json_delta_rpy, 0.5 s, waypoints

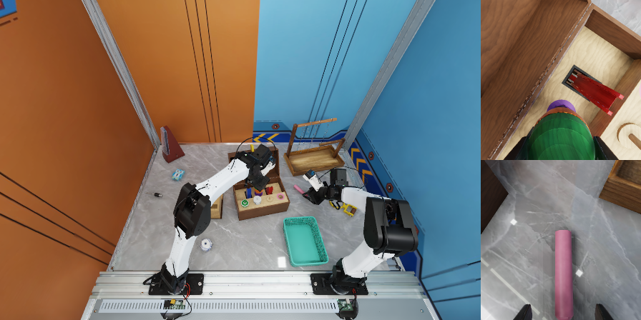R 378 -266 41, 50 40 -77, 63 -78 0, 51. L 372 -22 128, 25 -26 -93, -71 -70 0, 50. Camera -127 59 879, 65 1 -76, 0 -100 -1

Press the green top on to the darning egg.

{"right": {"position": {"x": 0.9, "y": -0.6, "z": 0.5}, "rotation": {"roll": -0.2, "pitch": -0.4, "yaw": -0.3}, "grip": 0.55}, "left": {"position": {"x": 2.0, "y": 2.0, "z": -2.0}, "rotation": {"roll": -0.8, "pitch": -1.3, "yaw": -0.5}, "grip": 0.09}}
